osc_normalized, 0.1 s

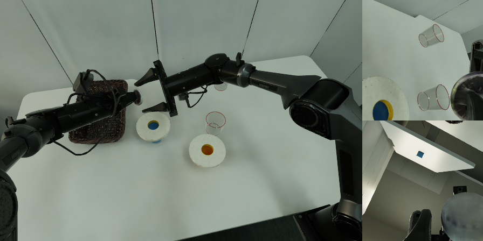R 410 114 251, 5 94 -34, -89 -11 -44, 75. L 407 150 261, 52 -76 -39, -24 -57 79, 12. Camera 1 96 711, 55 -13 -83, -22 -98 0

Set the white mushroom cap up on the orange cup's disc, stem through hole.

[0.001, 0.013, -0.004, 0.000, 0.000, 0.000, -0.53, 0.001, 0.000, 0.002, 0.000, 0.000, 0.000, 1.00]
